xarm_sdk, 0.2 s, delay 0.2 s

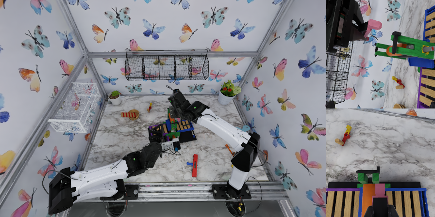R 382 -9 256, 69 14 -71, 20 -98 0, 15. L 240 67 240, 91 -34 -23, -31 -20 -93, 94. Camera -117 68 881, 63 0 -78, -1 -100 0
right.set_servo_cartesian([381.6, -8.9, 256.0, -179.9, -44.5, 11.4])
right.set_gripper_position(139)
left.set_servo_cartesian([240.1, 66.9, 239.7, -103.6, -16.6, -106.7])
left.set_gripper_position(842)

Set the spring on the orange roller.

right.set_servo_cartesian([396.5, 8.3, 249.6, -179.4, -45.1, 10.9])
right.set_gripper_position(0)
left.set_servo_cartesian([240.1, 67.0, 239.7, -103.6, -16.6, -106.7])
left.set_gripper_position(850)
